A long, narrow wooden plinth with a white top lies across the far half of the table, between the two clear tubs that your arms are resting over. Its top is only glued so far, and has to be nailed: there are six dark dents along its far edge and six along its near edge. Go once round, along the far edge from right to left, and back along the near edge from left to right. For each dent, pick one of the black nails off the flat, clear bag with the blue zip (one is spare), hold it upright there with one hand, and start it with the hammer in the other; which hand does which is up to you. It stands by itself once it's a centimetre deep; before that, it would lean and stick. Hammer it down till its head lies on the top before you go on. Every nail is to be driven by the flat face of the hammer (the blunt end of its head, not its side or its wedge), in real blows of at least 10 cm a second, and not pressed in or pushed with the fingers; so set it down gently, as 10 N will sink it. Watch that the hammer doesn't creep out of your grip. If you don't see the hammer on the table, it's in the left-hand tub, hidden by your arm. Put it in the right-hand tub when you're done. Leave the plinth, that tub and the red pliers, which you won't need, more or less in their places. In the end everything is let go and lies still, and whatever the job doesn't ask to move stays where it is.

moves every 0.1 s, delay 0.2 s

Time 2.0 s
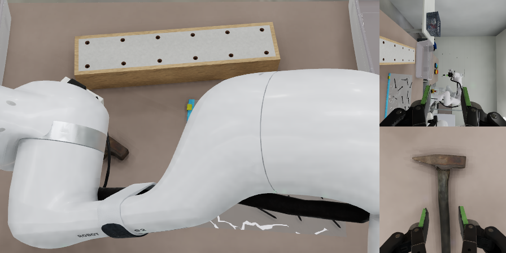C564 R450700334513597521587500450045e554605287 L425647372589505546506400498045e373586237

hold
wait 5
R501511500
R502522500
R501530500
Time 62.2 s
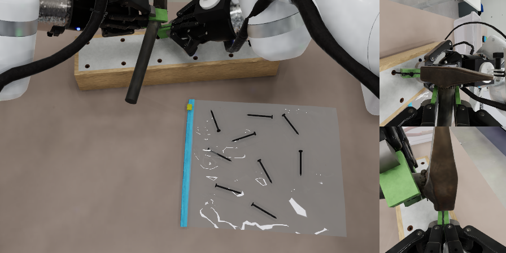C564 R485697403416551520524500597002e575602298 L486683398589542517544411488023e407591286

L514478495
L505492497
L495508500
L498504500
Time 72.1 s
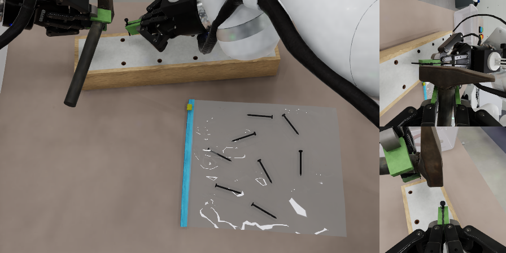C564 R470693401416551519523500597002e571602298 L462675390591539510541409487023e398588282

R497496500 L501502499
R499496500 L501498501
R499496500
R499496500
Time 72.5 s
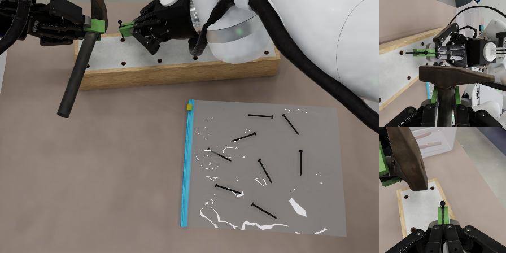C564 R468693402416551520523501597002e570605300 L461677389591540510541410487023e398588280

R499497499
R500498499
hold
hold
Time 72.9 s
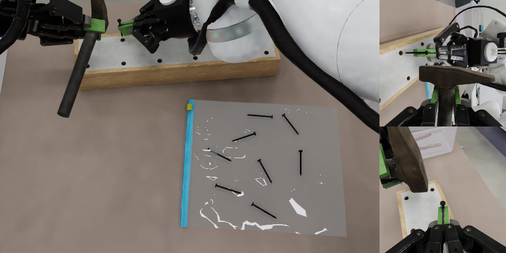C564 R468692402416550520523500597002e570604299 L461677389591540510541410487023e398588280

hold
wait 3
R499503500 L503497503498501497490
R499506500 L507495506497502493490
R499509500 L516496511498502495490
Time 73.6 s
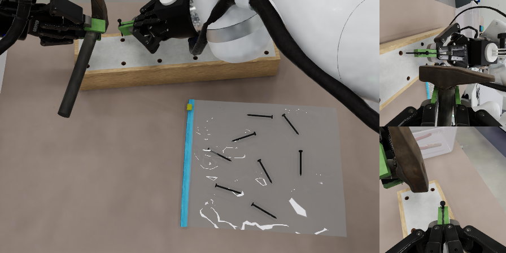C564 R468692402416550520523500597002e570605299 L462676389592539510540409488023e398588281

R499509501 L523500514
R499507502 L524500512
R499505502 L517503510
R499504501 L503505506
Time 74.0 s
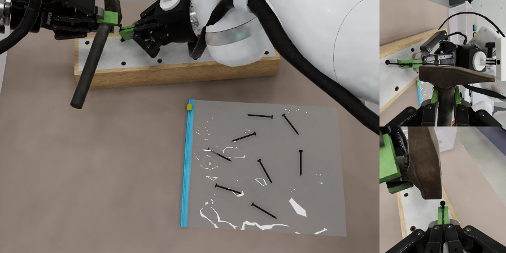C564 R468695401416550520523500597002e569605300 L471675393593535507536407489023e400590285

R500503501 L500502503
R500503501
R500503501
R500503500
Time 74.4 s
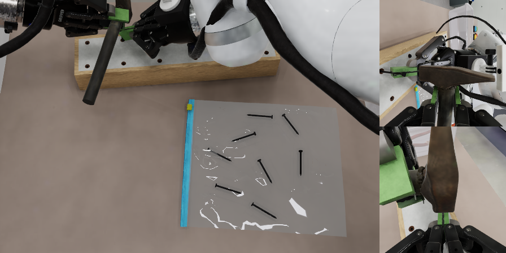C564 R468696402416550520523500597002e569606301 L472676394593535508536407489023e401591287

R500502500
hold
hold
hold
hold
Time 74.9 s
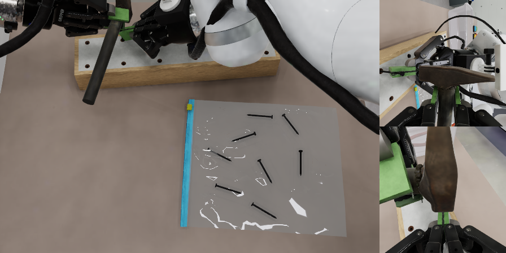C564 R468696402416550520523500597002e569606301 L471677395593535508536407489023e401592289

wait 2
R500502500 L491516502
L482531504
R500503500 L493512501
R500503500 L512480497
L516477496
L507492497
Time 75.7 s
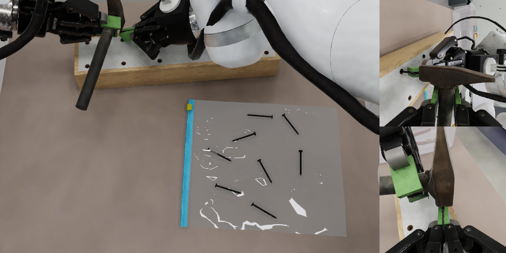C564 R468697402416551520524500597002e569606301 L470679395594534507535407489023e400593291

R500501500 L486524502
R500502500 L480534504
R500503500 L496508501
R500503500 L514480497
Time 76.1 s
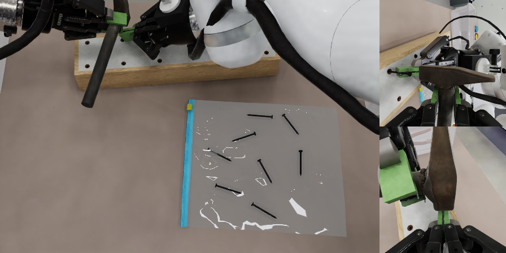C564 R468697402416551520523500597002e569606301 L468683395593535507535407489023e401592288

L516478496
L505492497
L494508500
L497504500
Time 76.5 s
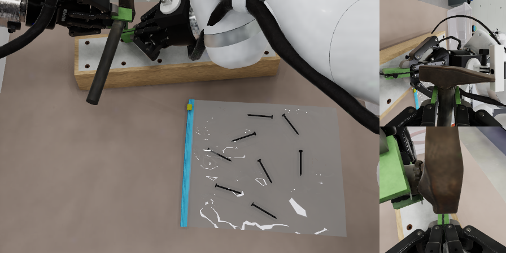C564 R468698402416550520523500597002e569607301 L472677395593535508536407489023e401591288

L502497499
hold
L498502499
hold
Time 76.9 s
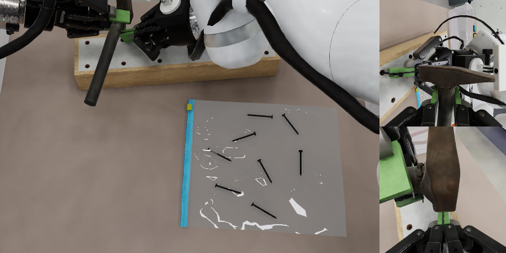C564 R468698402416550520523500597002e569607301 L472678395593535507535407489023e401591288

hold
hold
R500499500500500500516 L502498500
R500498500500500500516 L503496499
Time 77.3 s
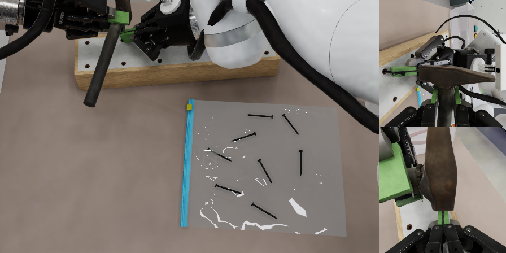C564 R468698402416550520523500597002e569607301 L471678394593535507536407489023e401591288

R500497500500500500514 L503496500
R499495501501500500505 L501498500
R512488498
R525480495
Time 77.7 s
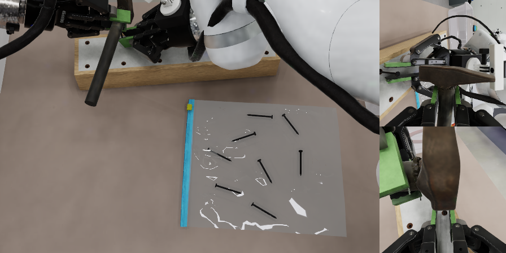C564 R468698401416551520523500597017e570605300 L472677394593535507535407489023e401591287

R540478478492493497500
R544483463483484494500
R539495456477481486500 L491519503
R530499460478483481500 L483536505
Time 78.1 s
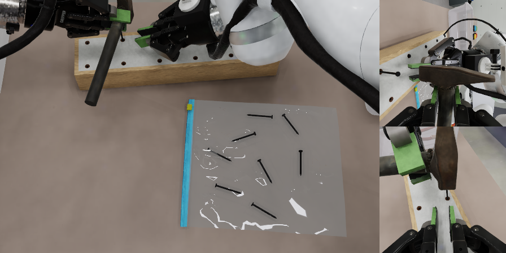C564 R484694390418558500510514598017e575600296 L472677394593535508536407489023e401592289

R521500460480487473500 L494517502
R521497462481489468500 L514481497
R525496465486494463500 L508493498
R525496466490496460500 L489527502
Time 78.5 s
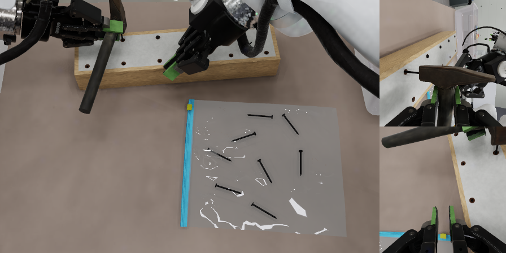C564 R494695373449579466504541591017e575598294 L472680395593535507535407489023e401594293

R523498467497500458500 L489526502
R523497466501503457500 L511485499
R525500468509506459500 L510491499
R526503466513507460500 L490525501
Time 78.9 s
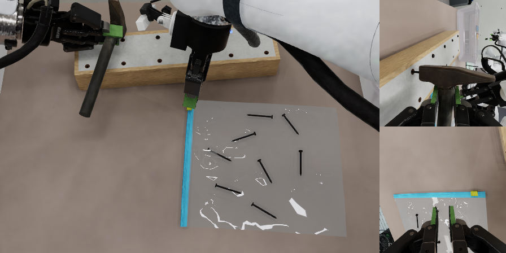C564 R503696359496592460526539588017e570598290 L470684395594534507535407489023e401595294

R521513471516506468500 L493527500500500501490
R518521478515506474500 L520486497502501502490
R512521490509504487500 L528472495502499504490
R506515496503501496500 L510489496
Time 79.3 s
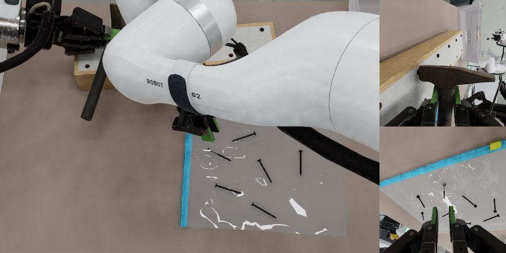C564 R511702346539589476545505589017e564597284 L472687395593536507537408488023e401595294

R501502503 L475530504
R500497501 L465542510
R498495501 L480509506
R499496501 L496472501
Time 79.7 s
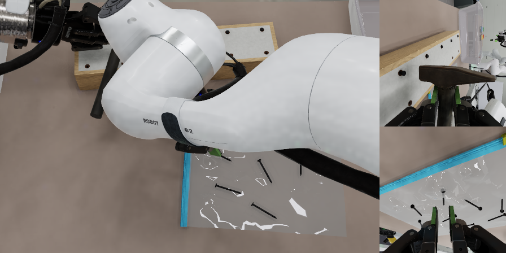C564 R513707345542588477546501589017e562598283 L468692395592537509538408488023e402593290

R500500500500500500500 L500500500500500500490
R500500500 L500500500500500500490
L500519499
L505494502
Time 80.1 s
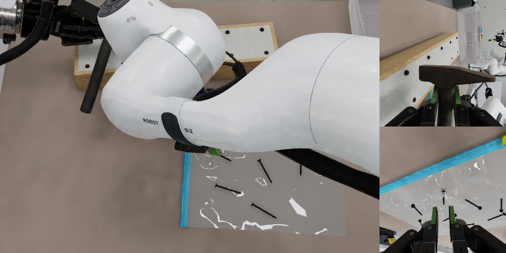C564 R513707345542588477545501589017e562598283 L467692395592537509538408489023e401593291

L501494500
L499503498
hold
L501496502
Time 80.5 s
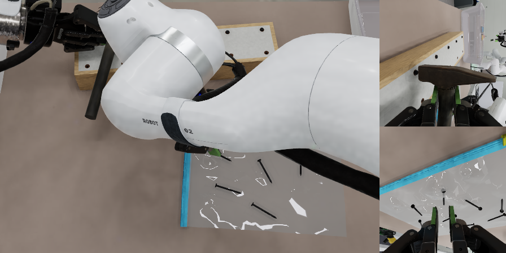C564 R513706345542588477545501589017e562598283 L468691395592538509538408488022e401594293

L500497501
hold
hold
R500498500501501501500 L498485499499500498490
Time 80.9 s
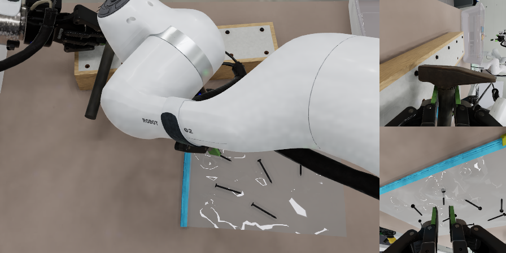C564 R513706345542588477545501589017e562597283 L468690395592537509538408488022e401594292

R499497500502502501500 L495469499499501497490
R500497500 L495474500
R500500500 L497493500
L502507500
L502503501
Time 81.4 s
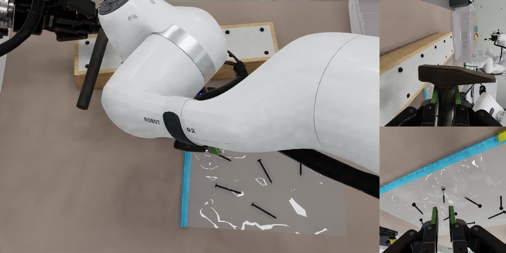C564 R513705345541588478547500588017e563597283 L466682395593535508535407489022e399592290

L500497502
hold
L500503499
hold
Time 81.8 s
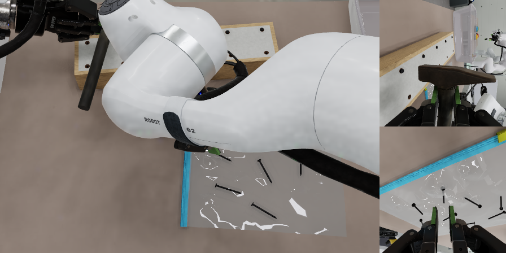C564 R513705345541588478547500588017e563597283 L467682395594535508535407489022e400593290

hold
hold
R503509499 L489490500499501499490
R506517498 L478480499
R505520499 L463476497498503499490
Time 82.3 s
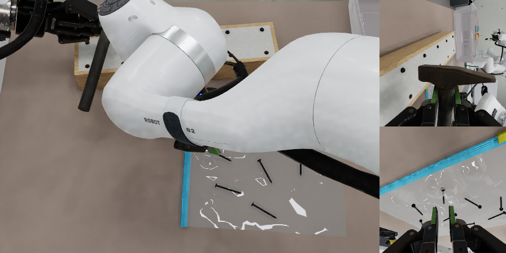C564 R513706345541588478547500588017e563597283 L466682395594535507535407489022e399592290

R502515500 L459480495498504499490
R500507501 L469492497499503499490
R500504500 L481498499
R500502500499501500482 L496501499
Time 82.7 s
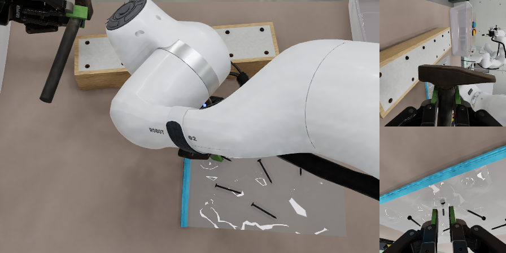C564 R514713344541588478547500588017e562598284 L450674395594533504534406489022e395591288

R500502500499501500482
R500502501499500500486
R500502501500500500495
hold
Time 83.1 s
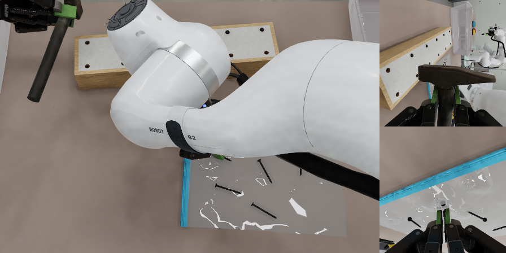C564 R514713344541588477547501588002e562598284 L449674395594534504534407489022e395592289

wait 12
R500486500
R500470500499499501498
R494445504494496515498
R488432507489493529498
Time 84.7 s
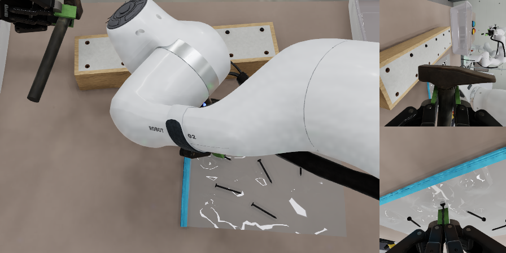C564 R514709345541588477547501588002e565596283 L449674395594533503534406489022e394592289

R476444524489492539498
R464464533491491541498
R449486541497493543498
R449489542502495544498
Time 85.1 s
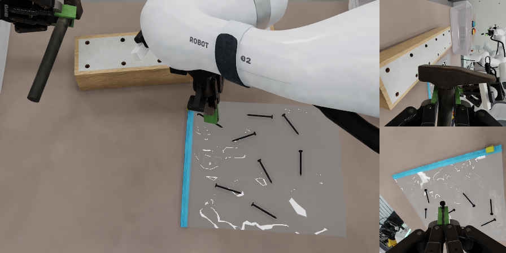C564 R504686354496595468527531591002e575591281 L449674395594533503534406489022e394592289

R450488543509499543498
R448490542513503541498
R445496545517508535498
R446497546519511531498
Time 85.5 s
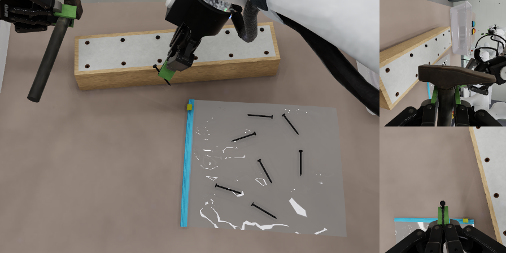C564 R484682374442578478505530595002e575595288 L449674395594533503534406489022e394592289

R445499545519513523498
R446503545518515517498
R453513534512511510498 L492501489
R459520523508508506498 L484501479
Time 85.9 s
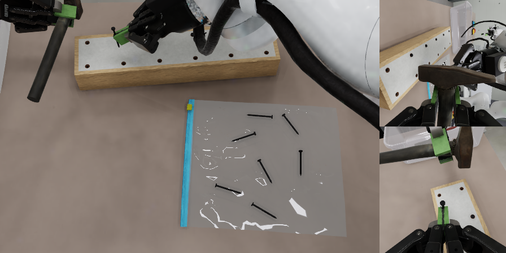C564 R463684394418556511517506598002e571601295 L449674395594533503534406489022e394591288

R475517512504503503498 L483505476
R484510507502501502498 L489507483
R493501500 L499507494
R497497500 L501503498
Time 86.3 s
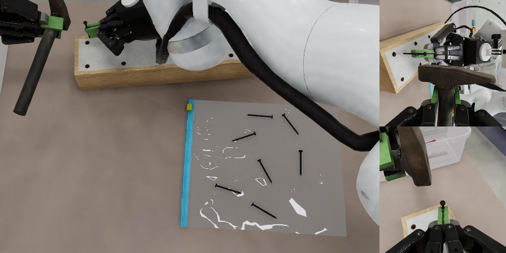C564 R451693400416551520523500597002e563610302 L444676387594533504533406489022e393589285

R498495499
R498495499
R499497499
hold
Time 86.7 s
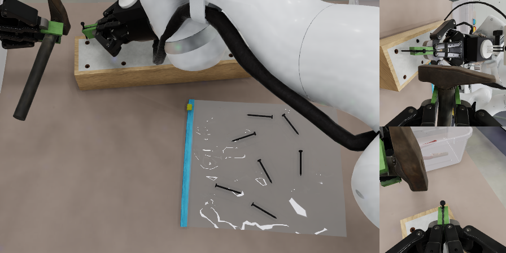C564 R451692400416551520523500597002e563611302 L444676387594533503533406489022e393589284

hold
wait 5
R500504500 L504498503499501499490
R500508500 L507495505498501497490
R500510501 L518495511499501497490
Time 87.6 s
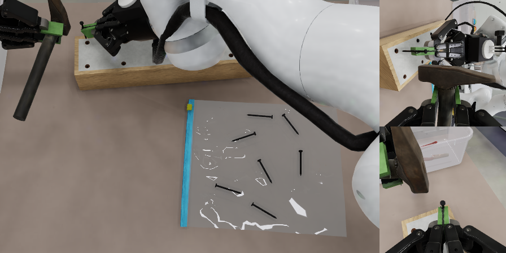C564 R451692400416550520523500597002e563611302 L444676387594533503533406489022e393590285

R499509501 L525498514
R499505502 L524502513
R499504502 L516504511
R500504502 L503504506
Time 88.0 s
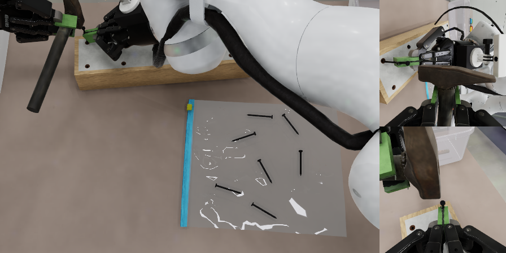C564 R451695400416551519523500597002e563612303 L453675391595531502531406490022e395591288

R500504501 L500501503
R500503501
R500503501
R500502500
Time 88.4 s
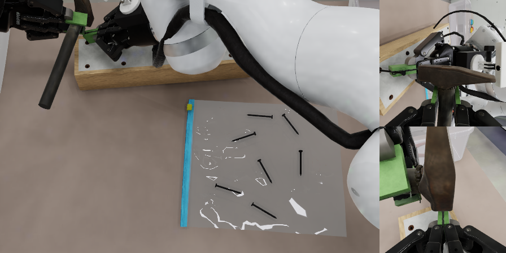C564 R451696400416550520523500597002e563612303 L454676392595531502531406490022e395592289

R500502500
R500502500
R500502500
hold
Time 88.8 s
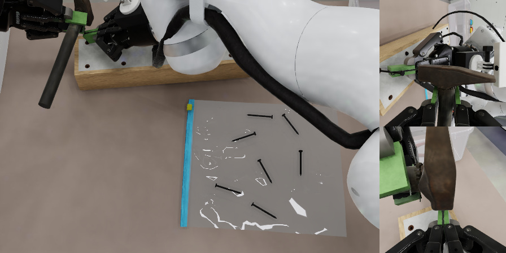C564 R451696400416550520523500597002e563612303 L454676392595531502531405490022e395592289

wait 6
L492515502
L484531504
R500503500 L495513501
R500503500 L512481497
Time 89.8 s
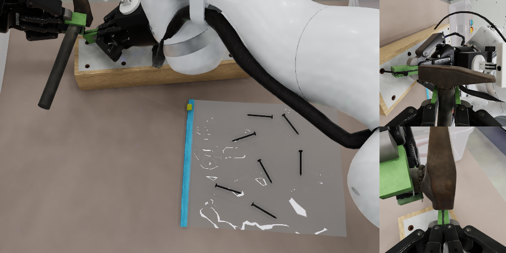C564 R451696400416550520523500597002e563613304 L451682393595531502531405490022e395592290

L515477496
L506491497
R500500500 L487524502
R500501500 L481535504
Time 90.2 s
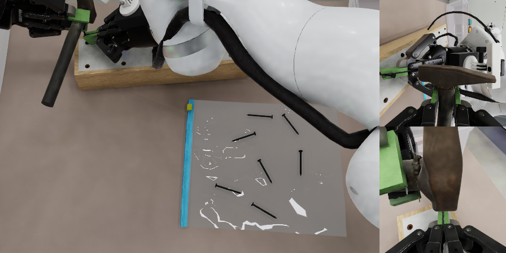C564 R451697400416551520523500597002e562613304 L455676393595531502531405490022e395592290

R500502500 L496508501
R500502500 L512480496
L514479496
L505493496
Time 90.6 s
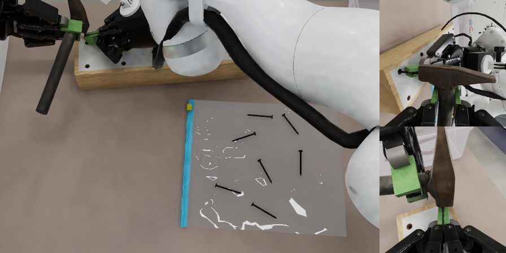C564 R451698400416551520523500597002e562613304 L452680393595530502530405490022e395594293

L495508500
L498504500
L502497500
L501498499
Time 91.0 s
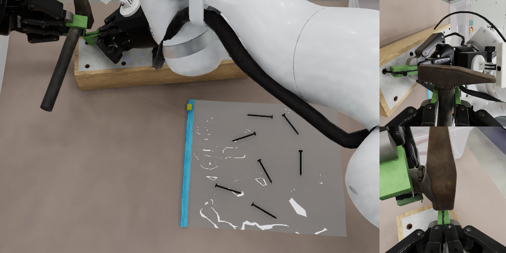C564 R451698400416550520523500597002e562613304 L454678393595530502530405490022e395593291

L499502499
L499502499
hold
hold
